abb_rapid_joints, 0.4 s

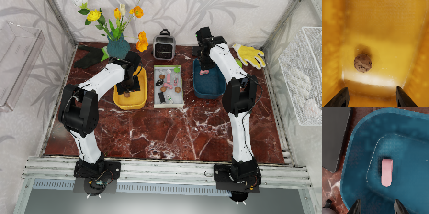R joints 20 139 132 -64 14 88, 536 -186 95, 38 -14 -91, -90 -30 -32, 41. L joints -20 107 81 -55 -8 -35, 369 194 81, 21 7 -98, 28 -96 -1, 56. Camera -130 27 891, 45 1 -89, 3 -100 1
T_ROB_R: MoveAbsJ [19.6,138.8,131.9,-63.6,13.8,88.5], vmax, fine, tool0;
T_ROB_R: g_MoveTo 40.6;
T_ROB_L: MoveAbsJ [-20.4,106.9,81.2,-54.6,-7.7,-35.3], vmax, fine, tool0;
T_ROB_L: g_MoveTo 55.7;

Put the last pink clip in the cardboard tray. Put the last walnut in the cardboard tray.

T_ROB_R: g_MoveTo 41.8;
T_ROB_L: MoveAbsJ [-17.9,103.8,79.4,-54.5,-7.9,-33.8], vmax, fine, tool0;
T_ROB_L: g_MoveTo 56.2;
